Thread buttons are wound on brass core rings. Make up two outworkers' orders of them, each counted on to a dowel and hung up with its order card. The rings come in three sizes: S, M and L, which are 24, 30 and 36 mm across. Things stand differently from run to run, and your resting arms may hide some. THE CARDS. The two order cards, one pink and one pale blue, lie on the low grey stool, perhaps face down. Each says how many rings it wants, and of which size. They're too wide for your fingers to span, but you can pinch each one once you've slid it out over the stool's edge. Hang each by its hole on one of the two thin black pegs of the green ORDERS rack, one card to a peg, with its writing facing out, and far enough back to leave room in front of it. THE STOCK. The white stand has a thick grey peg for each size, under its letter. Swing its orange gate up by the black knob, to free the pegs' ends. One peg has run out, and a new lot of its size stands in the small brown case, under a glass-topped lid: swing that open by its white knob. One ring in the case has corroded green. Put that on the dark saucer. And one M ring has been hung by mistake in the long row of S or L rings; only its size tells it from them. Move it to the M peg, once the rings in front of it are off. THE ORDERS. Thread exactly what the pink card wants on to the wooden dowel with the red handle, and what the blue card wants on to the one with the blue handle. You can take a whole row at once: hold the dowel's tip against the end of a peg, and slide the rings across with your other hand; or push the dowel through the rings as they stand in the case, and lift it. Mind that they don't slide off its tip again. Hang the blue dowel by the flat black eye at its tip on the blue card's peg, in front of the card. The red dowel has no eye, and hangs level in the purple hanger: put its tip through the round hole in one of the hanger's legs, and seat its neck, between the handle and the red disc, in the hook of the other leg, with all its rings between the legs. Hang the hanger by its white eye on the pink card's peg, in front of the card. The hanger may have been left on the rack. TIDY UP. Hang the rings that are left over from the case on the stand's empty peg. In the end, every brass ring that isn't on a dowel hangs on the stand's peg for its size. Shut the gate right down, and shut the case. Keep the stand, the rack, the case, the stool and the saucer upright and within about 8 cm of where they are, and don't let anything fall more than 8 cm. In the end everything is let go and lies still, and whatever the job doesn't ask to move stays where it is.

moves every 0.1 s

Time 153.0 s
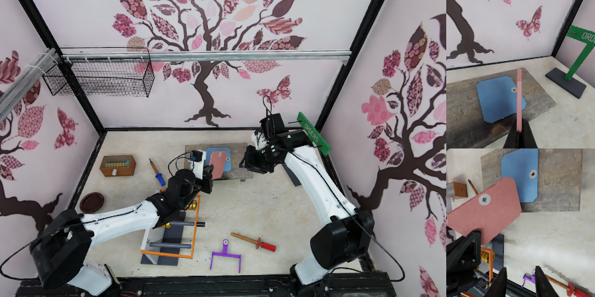C550 R519661365453584527587550498031 L492669370546525585589487456004

R514469484494527497500 L517469492527491513497
R514470483494528497500 L518467492526491512497
R511472489498520497500 L520465490526492511497
R507474494503512498500 L523462489526493510497
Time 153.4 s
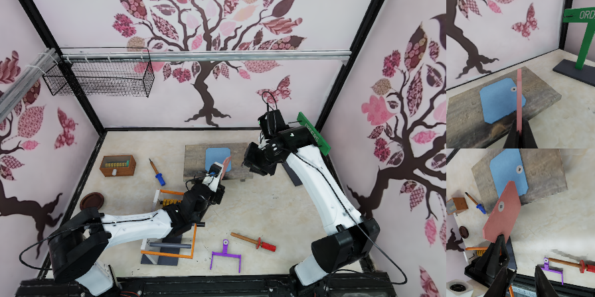C550 R520654360459587527584548475031 L499672364539520590589517458004

R506479499506507498500 L517458495522495503497
R506484501507504498500 L516456496521495501497
R506487501507503497500 L515456496520495500497
R505486502508502497500 L515458496519495499497
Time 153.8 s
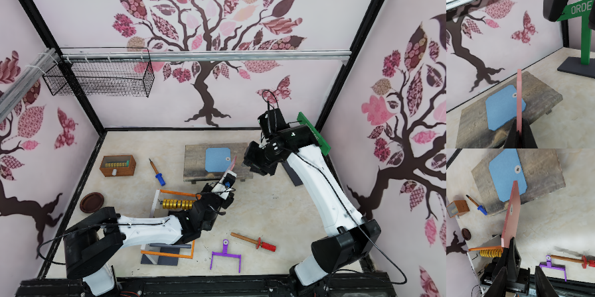C550 R520653360460587528583548471031 L505671361535512593585537463004

R505486502508502497500 L516461493517496499497
R505486503508501498500 L513462495515496497497
R505486503507501499500 L511462497514497495497
R503490503506501499500 L510463498513497494497
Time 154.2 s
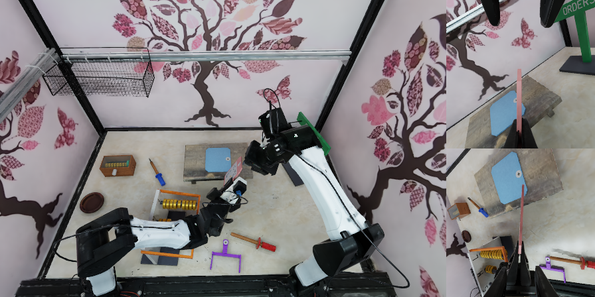C550 R521650359461586532584548473031 L509671359533507594581549468004

R502495503504500499500 L508465498511498493497
R500500503 L509466497511498493497
R499501503 L507466498509499491497
R498502503 L507468499507500490497
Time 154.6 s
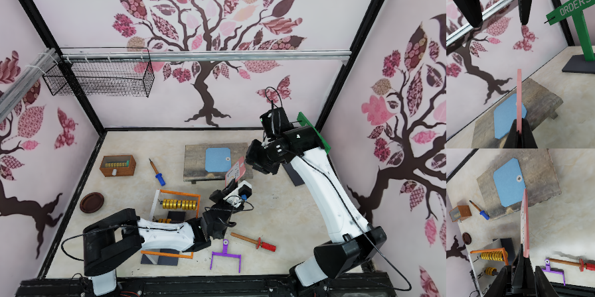C550 R522649360462586535584548473031 L511670357532503595579555472004

R498502502 L506470499506500489497
R499502501 L506470500505500488497
R499503500 L505470500505500488497
R499503500 L504470500504501488497
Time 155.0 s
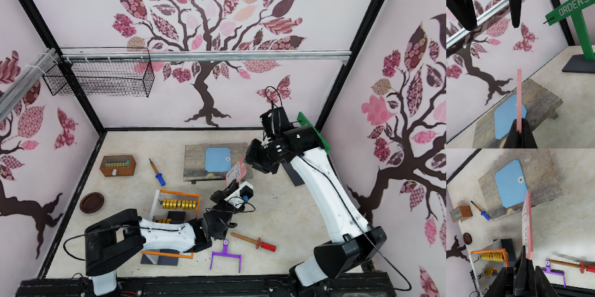C550 R521649360462585535584548474031 L512670357532503595578556472004

R499503500 L503470501504501487497
R499503500 L503470501504501487497
R499503499 L504470501504501487497
R499503500 L503472501504501488497
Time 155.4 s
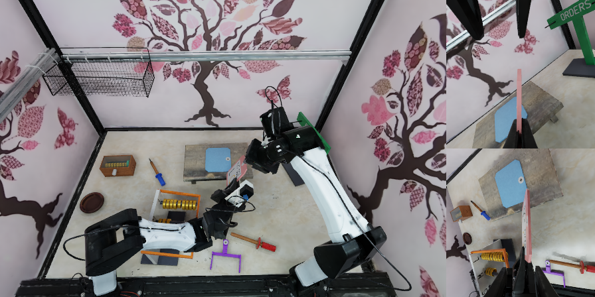C550 R521649360462585535584548475031 L513668357532500595580553473004

R499503500 L502478500503501491497
R500503500 L500486500502500494497
R500503500 L499491500501500496497
R500503500 L499493500
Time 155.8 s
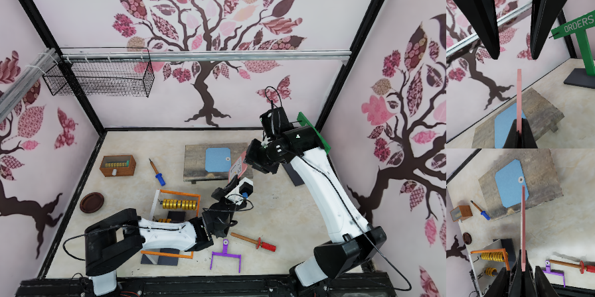C550 R521649360462585535584548474031 L513664357532496595583549474004

R500502500 L499496500
L498497500
L499497500
L499497500
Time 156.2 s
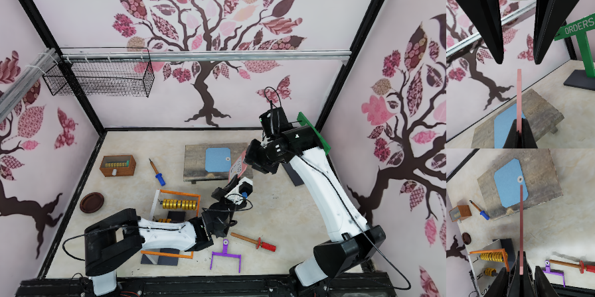C550 R521649360462586535584548474031 L513663357532495595584548474004

L499498500
hold
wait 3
R497504505501501500500
R495507510502502500500
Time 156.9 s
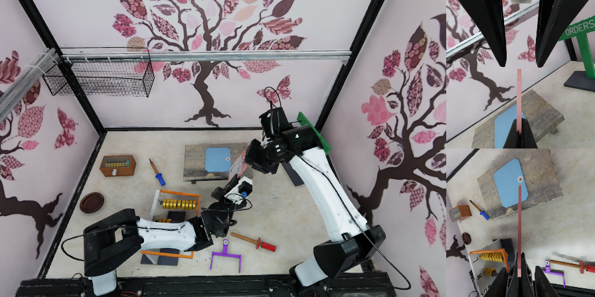C550 R521650360462586535584548474031 L513663357532495595584548474004

R494508511502502501500
R494509511502503501500
R495508510502503501500
R495508509
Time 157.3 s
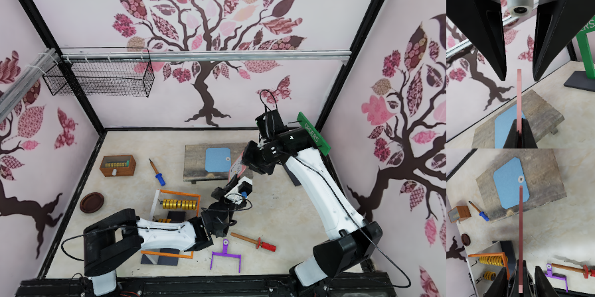C550 R519653362462586535584548474031 L513663357532495595584548474004

R496507508
R497507508
R497506507501502500500
R498505506
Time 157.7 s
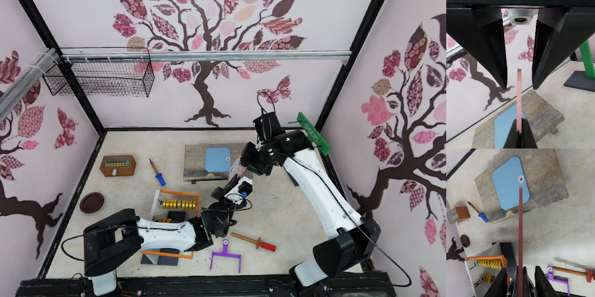C550 R518656363462586535584548474031 L513663357532495595584548474004

R498504504500501499500
R499503503500502499470
R500502503500502499470
R501501503501502500488
